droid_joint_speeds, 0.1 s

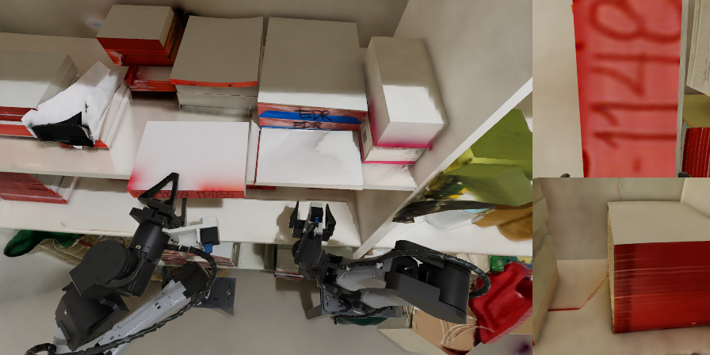R joints 68 77 6 53 72 15, 229 -88 137, 99 -8 -9, -8 -100 3, 82. L joints -44 14 59 -46 -31 90, 140 214 408, 97 -23 0, 0 0 -100, 59. Camera -96 39 887, 48 1 -87, 5 -100 1

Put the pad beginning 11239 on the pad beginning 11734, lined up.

[0.00, 0.01, 0.00, 0.01, 0.00, 0.00, 0.11, 0.00, 0.00, 0.00, 0.00, 0.00, 0.00, 0.42]
